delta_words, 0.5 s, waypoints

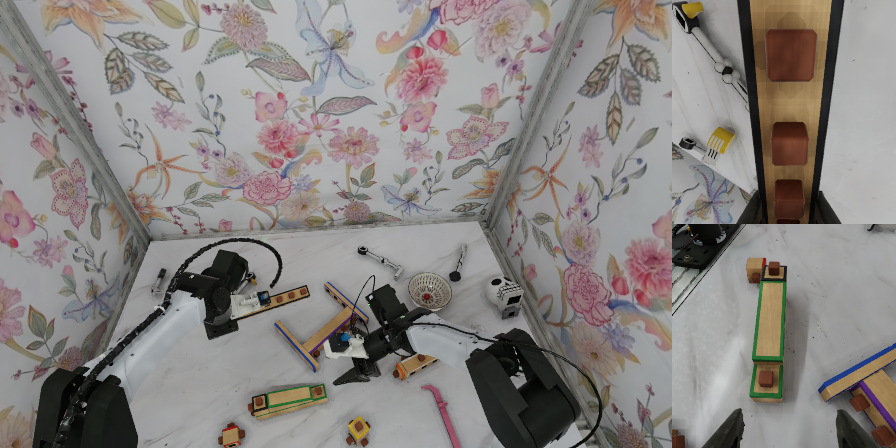R -22 780 311, -82 52 -22, -26 -1 96, 57. L -292 744 415, -27 91 32, 34 40 -85, 31. Camera 866, -2 72 70, 100 2 0

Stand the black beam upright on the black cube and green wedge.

R left 9 down 24 near 28 tipnear 1 cw 1 tipleft 2 open 1 L tipaway 0 close 31
